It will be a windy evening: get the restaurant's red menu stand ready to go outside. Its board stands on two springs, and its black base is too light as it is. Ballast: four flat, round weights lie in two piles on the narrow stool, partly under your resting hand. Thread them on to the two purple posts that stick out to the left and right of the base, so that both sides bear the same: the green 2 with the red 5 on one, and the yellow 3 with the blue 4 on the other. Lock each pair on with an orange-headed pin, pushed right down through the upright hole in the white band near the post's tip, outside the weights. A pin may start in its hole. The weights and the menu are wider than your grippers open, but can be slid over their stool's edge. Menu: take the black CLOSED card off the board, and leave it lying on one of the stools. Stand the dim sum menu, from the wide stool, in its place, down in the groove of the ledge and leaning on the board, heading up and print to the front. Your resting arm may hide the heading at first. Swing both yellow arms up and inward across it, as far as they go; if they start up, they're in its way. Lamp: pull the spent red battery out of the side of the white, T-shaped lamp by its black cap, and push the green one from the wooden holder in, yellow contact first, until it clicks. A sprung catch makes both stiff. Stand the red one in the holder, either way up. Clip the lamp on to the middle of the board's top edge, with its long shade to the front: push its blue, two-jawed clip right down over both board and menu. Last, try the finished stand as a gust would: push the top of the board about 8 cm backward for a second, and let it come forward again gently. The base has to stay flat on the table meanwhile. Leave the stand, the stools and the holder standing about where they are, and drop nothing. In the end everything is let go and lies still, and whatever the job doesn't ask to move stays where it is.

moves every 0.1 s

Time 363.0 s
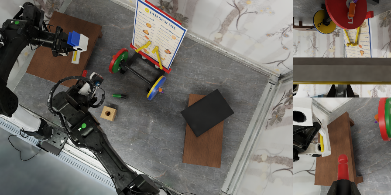C580 R436702303484558580570563468020 L436695336594533491509501600014

R517501471474505510490
R519504471473506509490
R518507470473506509490
R517513470472505508490
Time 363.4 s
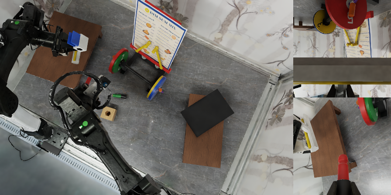C580 R439702297481573566562561450020 L436695336594533491509501600014

R516518469470505507490
R515520470470505507490
R514523470469505506490
R514524468469504506490
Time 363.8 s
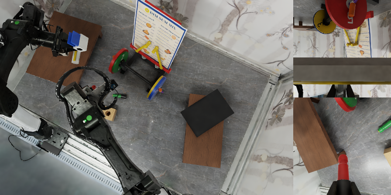C580 R442705292478584550556553436020 L436695336594533491509501600014

R514523468469504506490
R514520468469504506490
R513518468469504506490
R513517468469504507490
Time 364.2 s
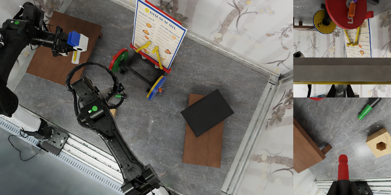C580 R446712286472593524549536420020 L436695336594533491509501600014

R513517466469504507490
R513517469471505507490
R511515473472505507490
R511518477475504506490
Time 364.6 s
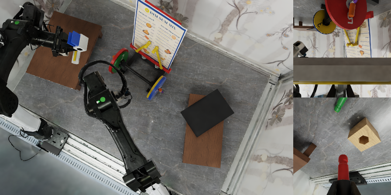C580 R449717281466594504543519412020 L436695336594534491509501600014

R510520479478504504490
R510519480480503503490
R508519480484502501490
R506518481487501500490
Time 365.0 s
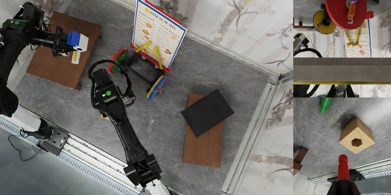C580 R451723280463593493540510409020 L436695336594534491509501600014

R505516482489501499490
R504512486492501500490
R504510489493501500490
R504510489494501499490
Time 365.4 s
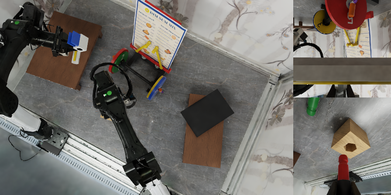C580 R452727278463592489540506409020 L436695336594534491509501600014

R504508490494501499490
R504508490494501499490
R504505490494501499490
R505504489494501499490
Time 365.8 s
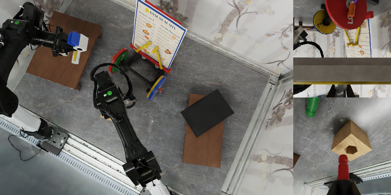C580 R451728278463592490540506409020 L436695336594534491509501600014

R505503489494501499490
R505503488494501499490
R505501489494501499490
R505500489494501499490
